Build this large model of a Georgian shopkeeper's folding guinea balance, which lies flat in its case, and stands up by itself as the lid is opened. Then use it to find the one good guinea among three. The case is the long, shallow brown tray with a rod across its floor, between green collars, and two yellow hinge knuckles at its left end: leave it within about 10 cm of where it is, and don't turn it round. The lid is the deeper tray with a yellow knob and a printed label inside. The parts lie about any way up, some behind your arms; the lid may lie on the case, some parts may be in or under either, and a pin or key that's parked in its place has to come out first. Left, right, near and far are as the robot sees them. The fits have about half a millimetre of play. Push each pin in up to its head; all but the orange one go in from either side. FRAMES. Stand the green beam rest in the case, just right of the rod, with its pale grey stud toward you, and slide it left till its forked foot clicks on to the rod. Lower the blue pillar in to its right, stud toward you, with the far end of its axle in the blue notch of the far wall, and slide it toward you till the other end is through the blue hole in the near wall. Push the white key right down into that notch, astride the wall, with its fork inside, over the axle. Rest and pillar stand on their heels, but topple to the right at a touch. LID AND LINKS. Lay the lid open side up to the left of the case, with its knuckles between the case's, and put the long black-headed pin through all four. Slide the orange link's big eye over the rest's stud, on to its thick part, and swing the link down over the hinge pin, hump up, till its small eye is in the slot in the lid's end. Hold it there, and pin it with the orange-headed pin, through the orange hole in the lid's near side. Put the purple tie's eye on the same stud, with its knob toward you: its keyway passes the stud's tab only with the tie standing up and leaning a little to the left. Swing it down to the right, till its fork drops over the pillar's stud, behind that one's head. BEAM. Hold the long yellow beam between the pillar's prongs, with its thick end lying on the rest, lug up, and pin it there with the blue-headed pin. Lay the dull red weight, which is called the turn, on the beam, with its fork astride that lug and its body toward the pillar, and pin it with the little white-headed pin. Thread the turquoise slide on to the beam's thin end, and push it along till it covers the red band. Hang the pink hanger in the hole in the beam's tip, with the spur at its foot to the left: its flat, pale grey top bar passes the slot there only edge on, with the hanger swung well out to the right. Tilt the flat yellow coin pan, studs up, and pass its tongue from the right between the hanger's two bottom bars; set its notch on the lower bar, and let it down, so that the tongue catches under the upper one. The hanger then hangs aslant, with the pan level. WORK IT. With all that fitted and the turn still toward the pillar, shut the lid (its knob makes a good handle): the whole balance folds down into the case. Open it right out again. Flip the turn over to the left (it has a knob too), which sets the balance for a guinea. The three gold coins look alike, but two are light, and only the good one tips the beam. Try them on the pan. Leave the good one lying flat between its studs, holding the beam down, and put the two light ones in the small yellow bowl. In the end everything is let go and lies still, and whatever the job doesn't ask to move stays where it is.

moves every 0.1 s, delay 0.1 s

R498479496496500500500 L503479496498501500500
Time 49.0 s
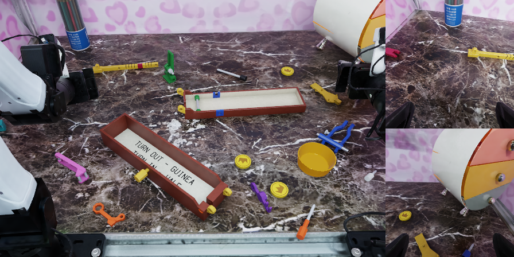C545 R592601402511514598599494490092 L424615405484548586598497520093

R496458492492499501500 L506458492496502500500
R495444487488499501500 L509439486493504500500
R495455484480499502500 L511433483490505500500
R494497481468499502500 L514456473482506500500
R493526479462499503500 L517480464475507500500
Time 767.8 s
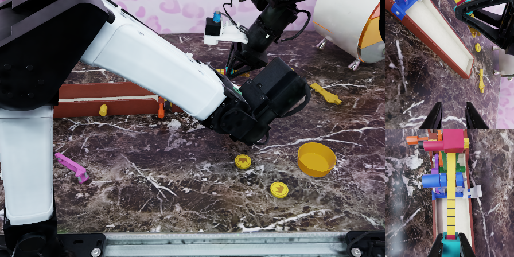C545 R517611406448585504506499600015 L531608374525556579560427533028

hold
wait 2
R499499501
hold
R498499501
R498500500
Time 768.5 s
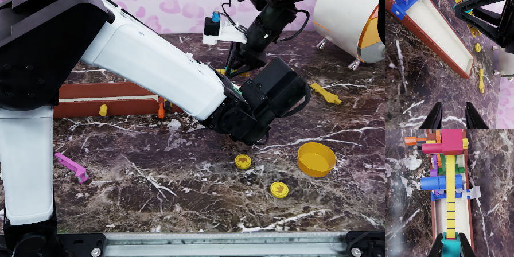C545 R516611406448585505507499600015 L531608374525556579560427533028

R498500500
R498500500
hold
hold
hold
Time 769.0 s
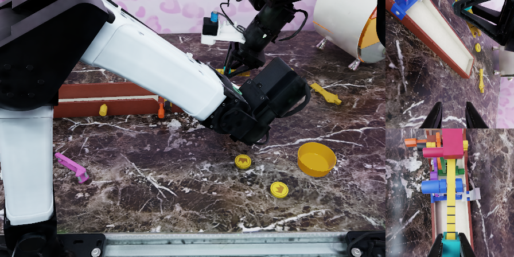C545 R516611406448585505507499600015 L531608374525556579560427533028

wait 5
R502500501
R504500502500500501500
R504500501
R505500501
R505500501
R505500500
R505500500
R504500500
R504500499
R504500499
R504500499
R504500499
R503500499
R501499498
R500498498
R500498498
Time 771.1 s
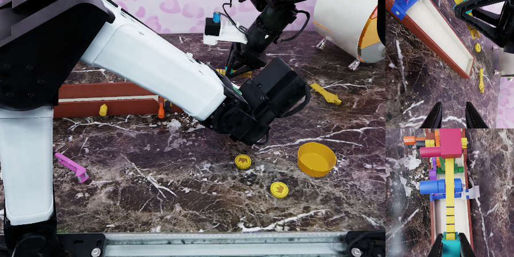C545 R517612406448585504506499600015 L531608374525556579560427533028

R500498499
R500498499
R500498499
R500497499
R501498499
R500498499
R500498500
R500497500
R501498500
R502498501
R502498501
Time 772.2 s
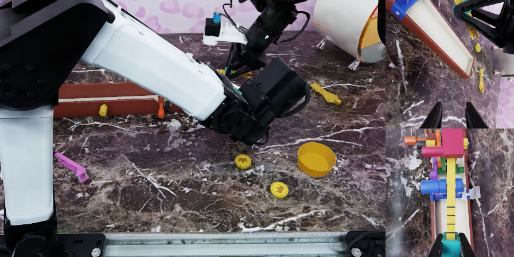C545 R517612406447585504506499600015 L531608374525556579560427533028

hold
hold
hold
hold
hold
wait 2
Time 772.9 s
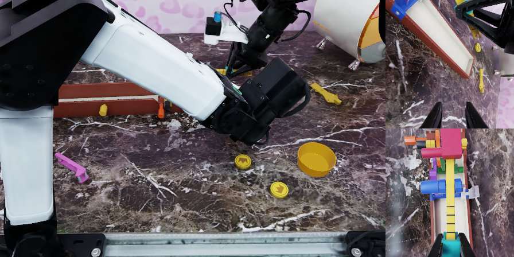C545 R517611407447585505506498600015 L531608374525556579560427533028

hold
hold
R500500499
R501500499
hold
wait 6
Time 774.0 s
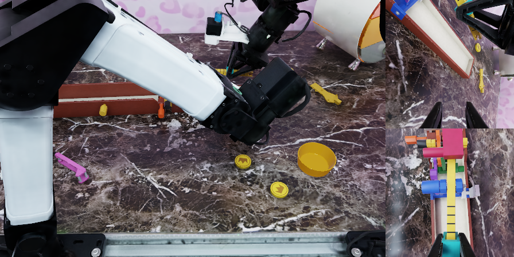C545 R517611406447585505506498600015 L531608374525556579560427533028

hold
R501500501
R502500500
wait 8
R500500501500500500514
R500500501500500500510
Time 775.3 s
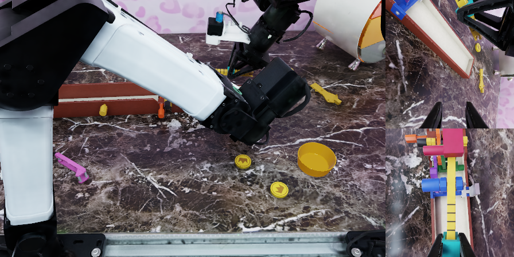C545 R518611406447585505506498600020 L531608374525556579560427533028

R500500501500500500505
hold
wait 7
R501497501 L485501497497498502500
R502495501 L470503494494497504500
R503492501 L458504492491495505500
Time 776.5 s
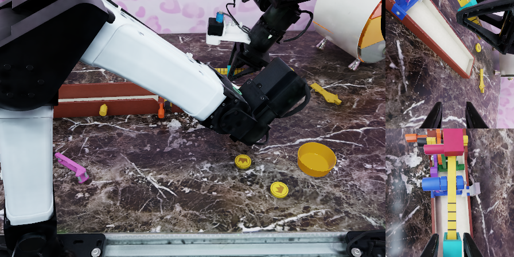C545 R518611406448585504506499600026 L529609373524558578562429534028

R504490501 L453501489489495506500
R504488500 L451501490488494506500
R504488500 L452505489488494506500
R503486499 L450509487487494508505
R503483500 L449510486486495508505
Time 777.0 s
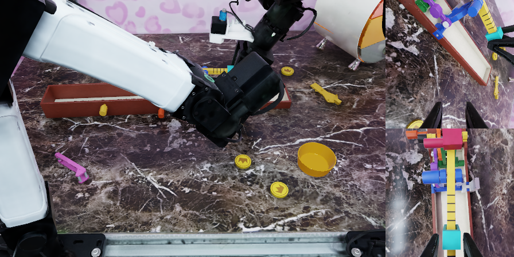C545 R520611406449586503507500600026 L513609369516567572563437545030

R503482500 L451509487486495508500
R504479500 L449508486486495508500
R504478499 L449508485486495508500
R504477499 L447509483486495509500
R504472494500501503500 L447509483486494509500
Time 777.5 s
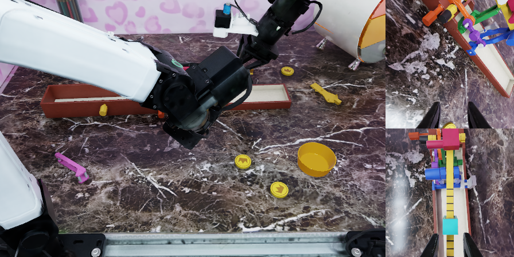C545 R522606406448586504507499600026 L496610366506577563565449556032

R504468489498503504500 L446509482485494509500
R504466485497504504500 L447510482485495509500
R504465481494506506506 L446510480485495509500
R503466477492508507506 L446509479485496510500
R504469475490509507500 L447509479485497510500
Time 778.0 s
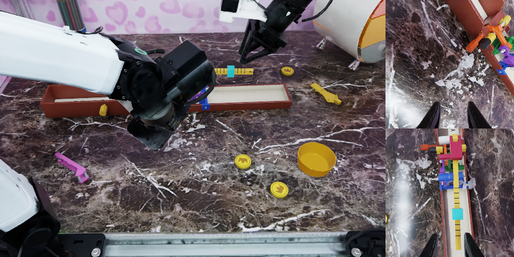C545 R524595402445583504510502599031 L479611363496585552563461567032

R504472473489510507507 L447508479484497510500
R504477471487510507507 L447509478484497510500
R503480472487509506500 L448508478484497510500
R503479473487510507505 L448509476484498510500
R503478472487510507505 L448508476484498509500
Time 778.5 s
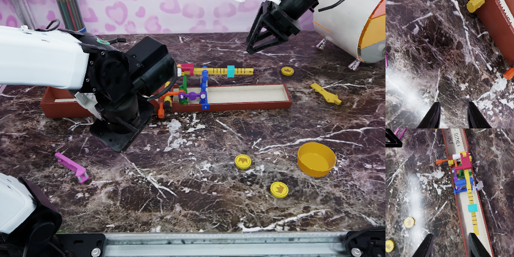C545 R525585394438579502519512597040 L461613360485591540560477576032

R504478471486510507500 L450508476484498509500
R504475471486510508500 L450507476483498509500
R504476472486510508500 L453507476483499509500
R503479473486509507500 L456506476484500508500
R502484478488508505500 L467505478486501506500
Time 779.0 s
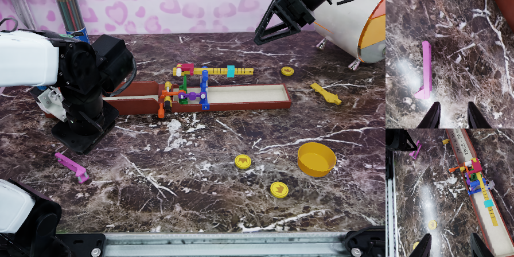C545 R527575385432573500528525593042 L443615356475593525556493582032

R501487480489507505500 L480503481490502504500
R502489482490507504500 L490503485492503502500
R502490483490506504500 L494503486494502501500
R502490485491505504500 L495502488495500501500
R501492487492505504500 L495502488495500501500
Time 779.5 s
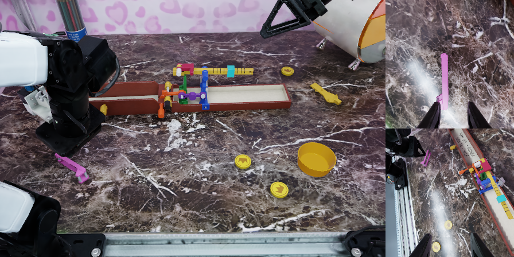C545 R528569379428570499532534588042 L439615354473594522558498581032

R501494488493504503500 L495502489495499501500
R501495489494504503500 L496502490496499501500
R500494489494504503500 L497501493497499501500
R501494490494504502500 L498501496
R500496492495503502500
